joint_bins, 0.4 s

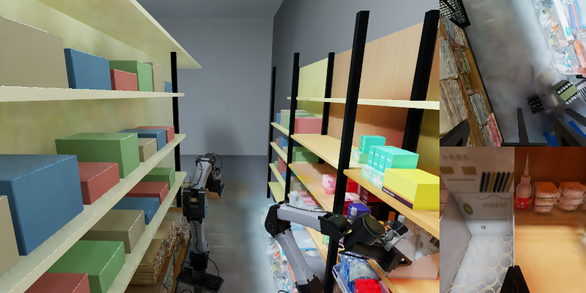R joints -120 49 59 -36 -45 -21, -19 -511 64, 31 -90 -32, -95 -32 0, 1. L joints 13 76 99 -85 6 12, 270 278 43, 47 1 -88, 0 -100 -1, 92. Camera -841 -213 574, 91 37 -21, 38 -93 0

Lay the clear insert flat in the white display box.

132 137 130 131 128 128 0 128 128 128 128 128 128 255
